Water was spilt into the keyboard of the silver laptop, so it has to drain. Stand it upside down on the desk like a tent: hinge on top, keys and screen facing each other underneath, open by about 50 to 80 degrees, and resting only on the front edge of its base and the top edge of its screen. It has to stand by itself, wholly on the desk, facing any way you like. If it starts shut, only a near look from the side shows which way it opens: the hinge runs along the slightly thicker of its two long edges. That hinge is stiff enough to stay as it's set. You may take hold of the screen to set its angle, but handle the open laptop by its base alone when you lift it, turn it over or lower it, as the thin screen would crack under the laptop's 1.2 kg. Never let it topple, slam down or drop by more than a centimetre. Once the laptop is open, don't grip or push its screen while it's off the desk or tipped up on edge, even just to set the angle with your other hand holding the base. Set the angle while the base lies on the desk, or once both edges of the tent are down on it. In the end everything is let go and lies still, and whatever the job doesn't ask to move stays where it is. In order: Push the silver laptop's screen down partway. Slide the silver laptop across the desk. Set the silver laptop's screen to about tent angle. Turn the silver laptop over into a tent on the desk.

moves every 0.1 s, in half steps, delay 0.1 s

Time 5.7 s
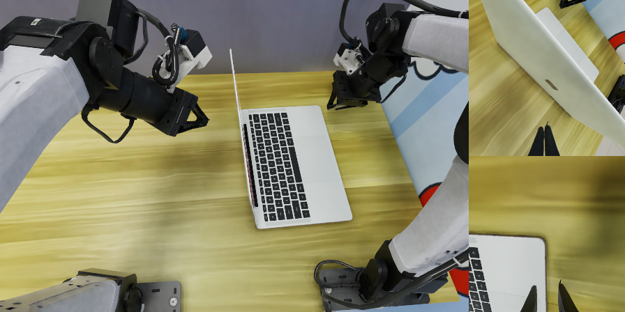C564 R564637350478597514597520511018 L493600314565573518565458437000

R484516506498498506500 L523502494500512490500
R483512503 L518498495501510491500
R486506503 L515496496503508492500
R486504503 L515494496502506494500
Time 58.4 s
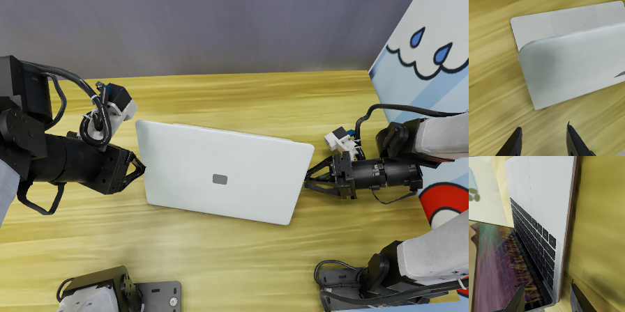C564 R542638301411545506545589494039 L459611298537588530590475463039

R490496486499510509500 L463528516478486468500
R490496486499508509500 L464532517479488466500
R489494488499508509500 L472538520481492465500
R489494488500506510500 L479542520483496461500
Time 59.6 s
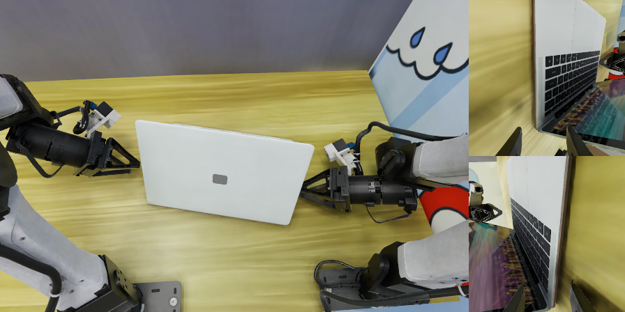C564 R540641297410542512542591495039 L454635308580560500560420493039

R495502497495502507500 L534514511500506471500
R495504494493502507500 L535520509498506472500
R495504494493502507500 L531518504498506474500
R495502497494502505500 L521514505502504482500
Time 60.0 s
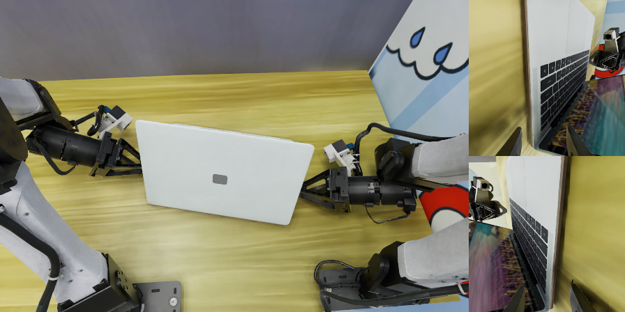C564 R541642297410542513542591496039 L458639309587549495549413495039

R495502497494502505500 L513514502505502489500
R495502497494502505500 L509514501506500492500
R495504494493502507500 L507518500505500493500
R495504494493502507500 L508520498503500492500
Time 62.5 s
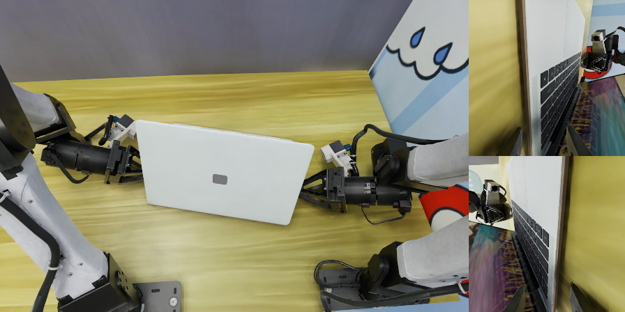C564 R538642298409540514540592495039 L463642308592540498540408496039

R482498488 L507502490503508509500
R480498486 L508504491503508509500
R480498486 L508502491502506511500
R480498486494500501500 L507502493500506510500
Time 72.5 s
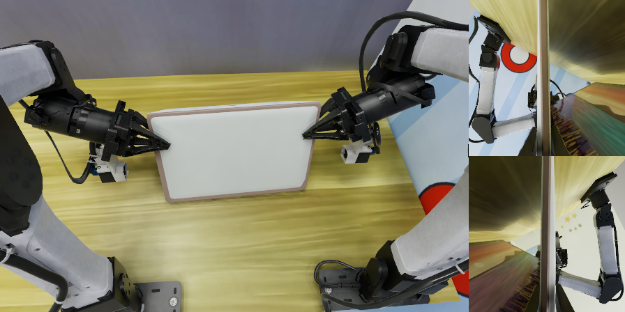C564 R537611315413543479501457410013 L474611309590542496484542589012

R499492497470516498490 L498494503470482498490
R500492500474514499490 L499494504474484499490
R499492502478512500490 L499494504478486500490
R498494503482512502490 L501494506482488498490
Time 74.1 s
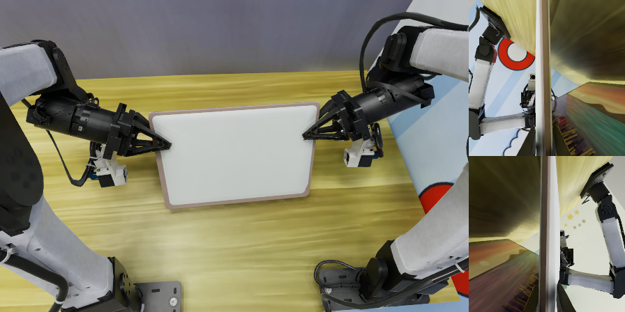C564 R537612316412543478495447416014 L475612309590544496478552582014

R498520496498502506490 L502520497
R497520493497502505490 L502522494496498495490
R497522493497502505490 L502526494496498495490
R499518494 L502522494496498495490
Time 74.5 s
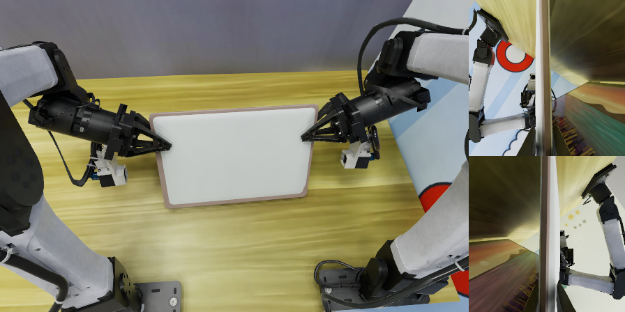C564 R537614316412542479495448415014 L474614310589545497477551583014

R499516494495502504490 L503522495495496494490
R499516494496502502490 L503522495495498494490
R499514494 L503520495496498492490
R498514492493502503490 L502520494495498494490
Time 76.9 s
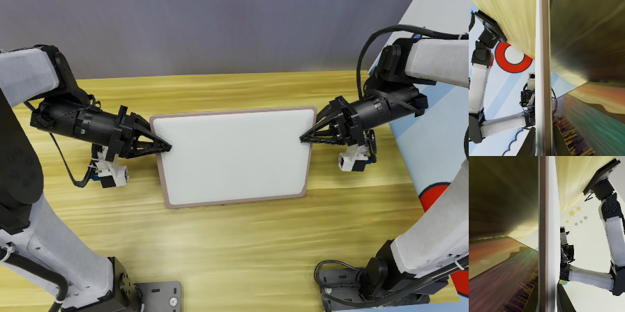C564 R537615316410539481495447416015 L474615310589545497477551583014

R501518503489496495490 L502526504485498494490
R502520501490496493490 L503524502486498495490
R500520500493496493490 L503524502488498497490
R501522498493494493490 L504524501488498497490
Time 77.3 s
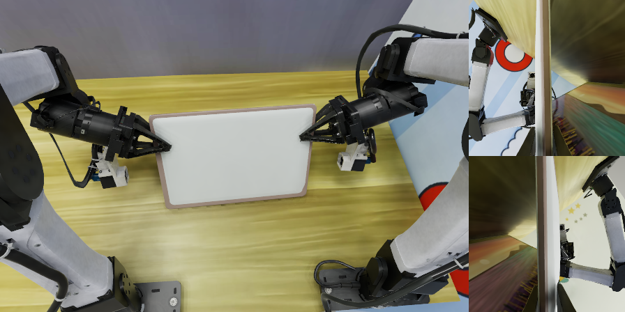C564 R537615316410538480495444417015 L474615310590544497477552582014

R501522498493494493490 L504524501488500497490
R501522498493494493490 L504524501488500497490
R501522498493494493490 L504524501488500497490
R501522498493494493490 L504524501488500497490
R501522498495494494490 L504524501488500497490
R501522498495494494490 L504524501488500497490
R501522498493494493490 L504524501488500497490
R501522498495494494490 L504524501488500497490
R501522498495494494490 L504524501488500497490
R501522498495494494528 L504524501488500497529
R501522498495494494528 L504524501488500497529
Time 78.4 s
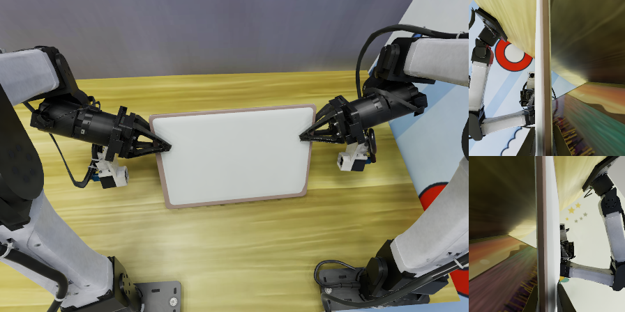C564 R536614317408536482493441419022 L474614311591542499476555580021

R505524493501488488520 L502528494493506500520
R510528482514478483500 L495538479502518511500
R514528480520474482500 L494540474509522516500
R514528480520476482500 L492538473509524516500
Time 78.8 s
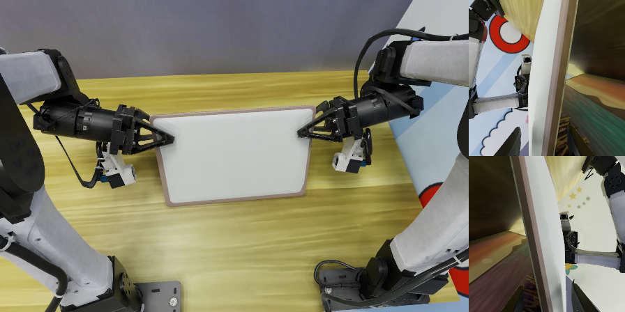C564 R535614319406531485491435425041 L475614315594535505473562574041

R514528480518476481500 L493534468509524516500
R514526480514480483500 L493532468509524516500
R520520482510480482500 L485526468506522519500
R525516485507482483500 L477522470502520518500
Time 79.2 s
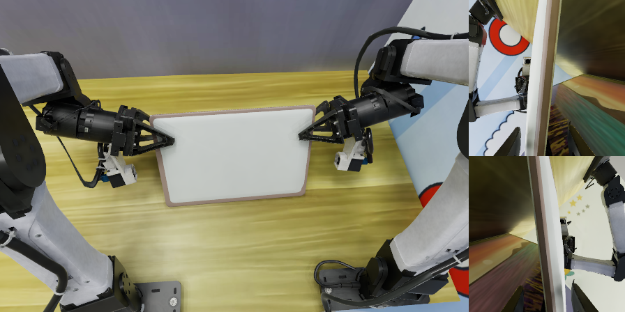C564 R536616318408536481493440420042 L475615314593536503475558577041

R536510491506482477500 L466514472501520520500
R544508492506480473500 L457510475504520522500
R539508493504484476500 L459510482507518522500
R540510491508486478500 L459510482510516521500
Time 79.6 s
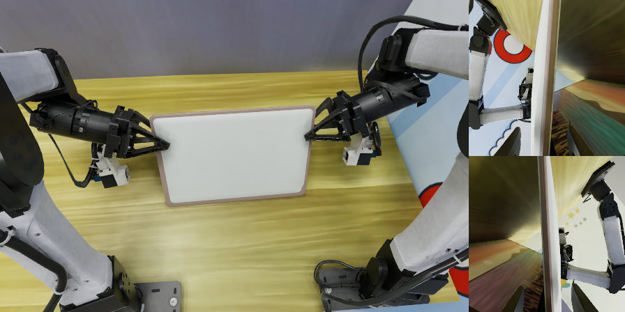C564 R540615319413544476495445417042 L472615312591540499476556579041

R538510490508486478500 L462508481511516520500
R538506490510486478500 L460506480512516521500
R536504491512488479500 L462506481512516521500
R530502489507490483500 L469504481509514518500
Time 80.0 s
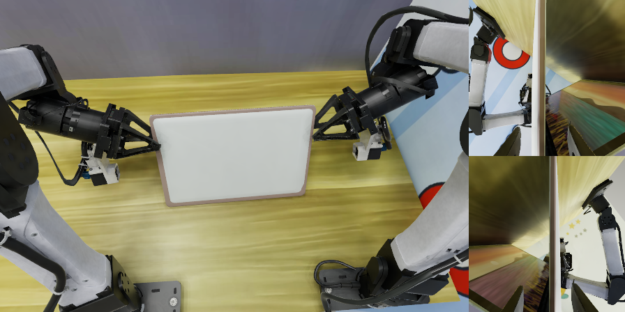C564 R543616319418551474496449414042 L468615312590544499476551582041

R530498492511492484500 L471502482511514520500
R529494493517492482500 L471500482515514520500
R532492493521492480500 L468498483519512522500
R531488494520492482500 L468496483520512521500
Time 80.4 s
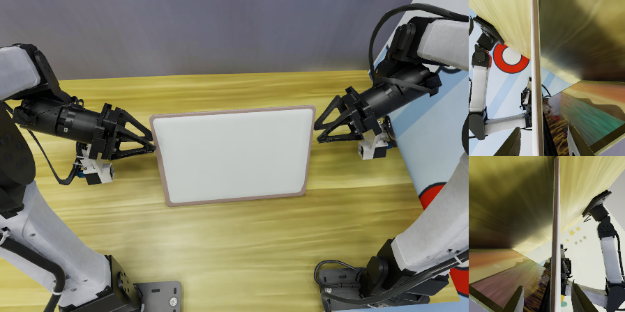C564 R546616318421556475496454411042 L465615312588547500476546586041

R525490493515494486500 L474496485515512520500
R519496494509496487500 L480500484510512517500
R517496492507496490500 L481500485506510516500
R516494494507496490500 L483500486506510516500
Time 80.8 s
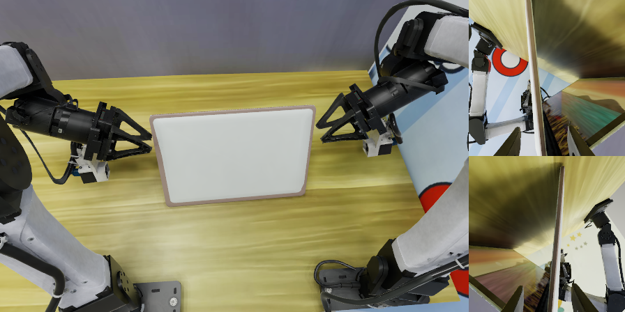C564 R547616318423558475496457410042 L465615311588548500476543587041

R515494493506498492500 L483500486506508516500
R512494494505498493500 L483500486504508515500
R508496496 L485500487505508513500
R504500498 L490502490502506511500
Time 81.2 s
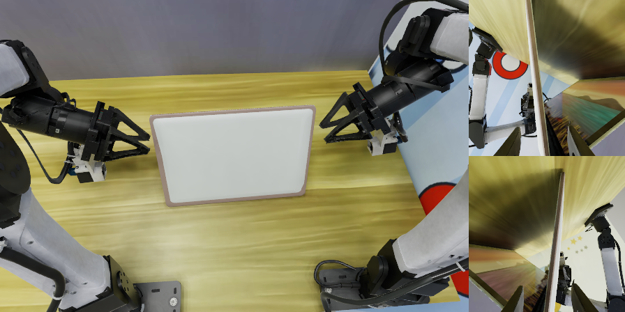C564 R549615318425562476496460408042 L463615310585552499476540589041

L495502494501504506500
L497502498
hold
hold
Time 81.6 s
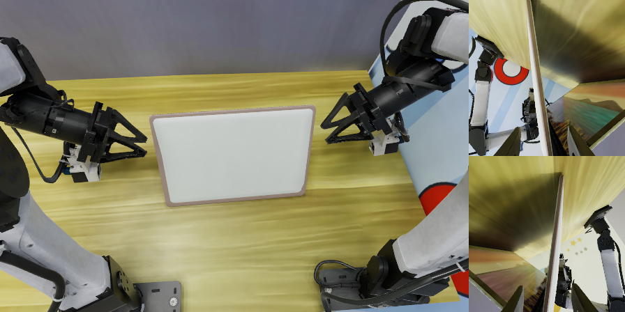C564 R549615318426562476496460409042 L462615310584554498477539589041

hold
hold
hold
hold
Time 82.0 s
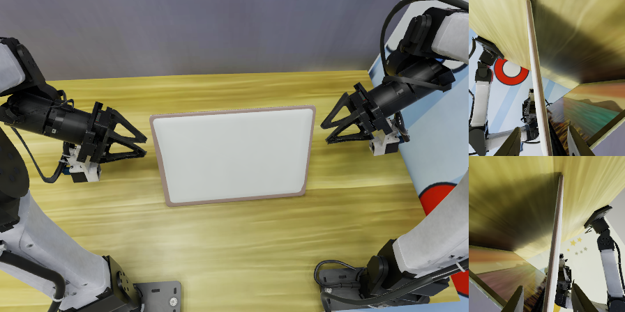C564 R549615318426562476496460409042 L462615310584554498477539589041

hold
hold
hold
hold
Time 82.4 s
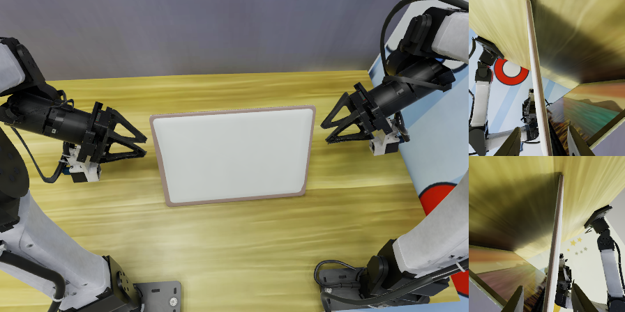C564 R549615318426562476496460409042 L462615310584554498477539589041

hold
hold
hold
hold
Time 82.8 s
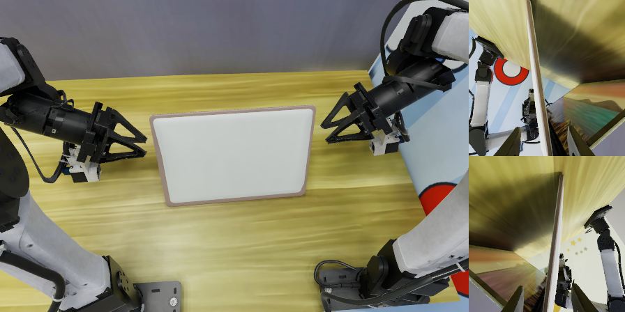C564 R549615318426562476496460409042 L462615310584554498477539589041

done
